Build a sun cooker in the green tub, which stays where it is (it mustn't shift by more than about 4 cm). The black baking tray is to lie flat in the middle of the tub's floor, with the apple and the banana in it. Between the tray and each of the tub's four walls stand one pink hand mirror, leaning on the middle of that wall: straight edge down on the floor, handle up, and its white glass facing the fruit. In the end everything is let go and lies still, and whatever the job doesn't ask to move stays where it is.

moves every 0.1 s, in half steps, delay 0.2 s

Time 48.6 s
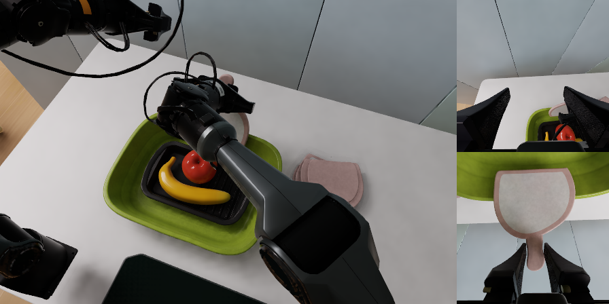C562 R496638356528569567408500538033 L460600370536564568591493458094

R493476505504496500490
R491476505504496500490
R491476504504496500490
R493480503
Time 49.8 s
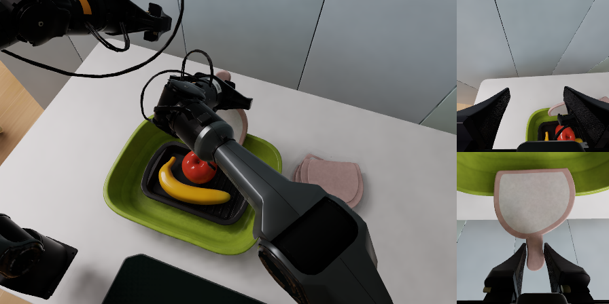C562 R495635357527567569407500536033 L461600370536564568591493458094

hold
R497516493503502501490
R492530486504502500490
R492532486
R489532489
R491528493
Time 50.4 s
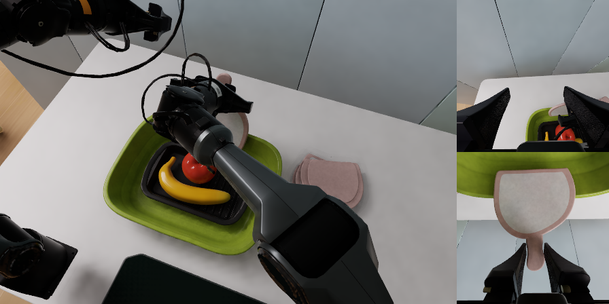C562 R495637356528566569407501537033 L461600370536564568591493458094

R493528492
R493524494
R493524494
R493524494
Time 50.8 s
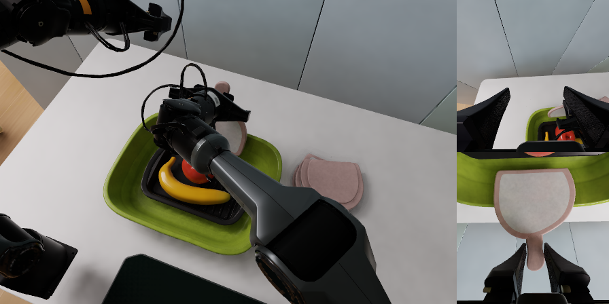C562 R494641354528566570407500537033 L461600370536564568591493458094

R493524494
R494522496
R494520496
R495518498
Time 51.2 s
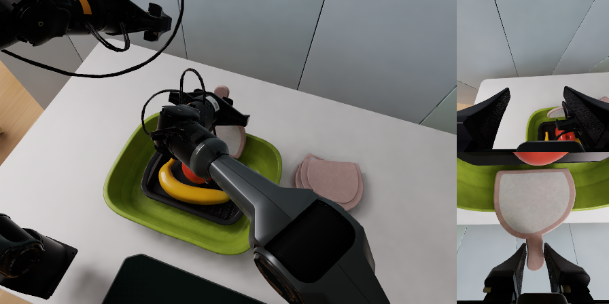C562 R494643353528565570407500537033 L461600370536564568591493458094

R497516497
R497516497
R497516497
R497516497
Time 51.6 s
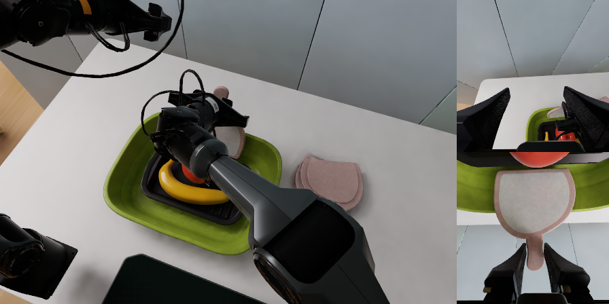C562 R494643353528565570407499537033 L461600370536564568591493458094

R497512499
R497510499
R500508500
R500506500
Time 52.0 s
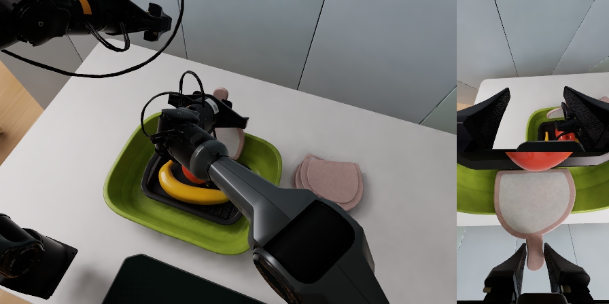C562 R493644353527566570407499537033 L461600370536564568591493458094

hold
hold
hold
hold
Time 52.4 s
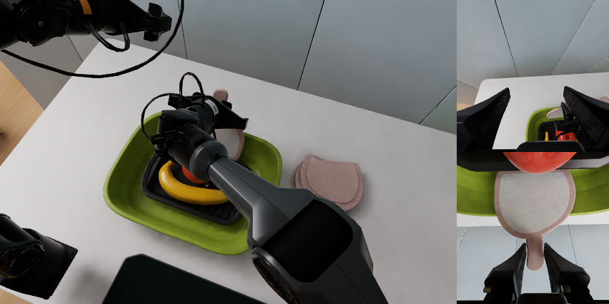C562 R493645353528566570407499537033 L461600370536564568591493458094

R500500500501500502526
R500500500501500502526
R500500500501500502521
hold
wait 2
